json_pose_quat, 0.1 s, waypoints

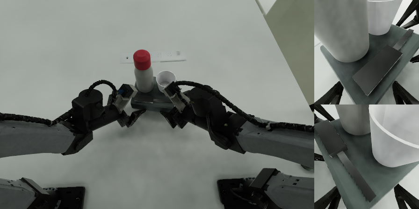R 285 -76 55, 59 51 -63, 70 -71 8, 84. L 300 48 51, 54 -73 -42, -82 -58 -3, 79. Camera 54 -5 554, 43 -4 -90, -4 -100 2
{"right": {"position": [0.285, -0.076, 0.055], "rotation": [0.129, -0.828, -0.358, -0.412], "gripper": 0.084}, "left": {"position": [0.300, 0.048, 0.051], "rotation": [0.234, 0.746, -0.395, 0.483], "gripper": 0.079}}

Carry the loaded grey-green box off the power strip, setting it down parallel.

{"right": {"position": [0.247, -0.049, 0.092], "rotation": [0.168, -0.790, -0.400, -0.433], "gripper": 0.081}, "left": {"position": [0.250, 0.018, 0.101], "rotation": [0.259, 0.713, -0.391, 0.521], "gripper": 0.076}}
